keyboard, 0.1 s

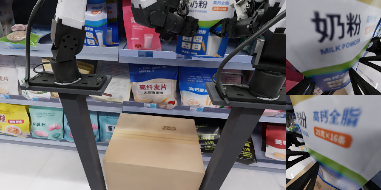R 301 131 669, -48 25 84, 87 8 48, 69. L 188 131 685, 67 25 70, 73 -4 -69, 69. Camera 282, 1 56 83, 100 -1 0

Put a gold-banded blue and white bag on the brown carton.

R> a8 f24 s11 k7 j1 x6 L> a8 f27 s6 k6 j1 x6
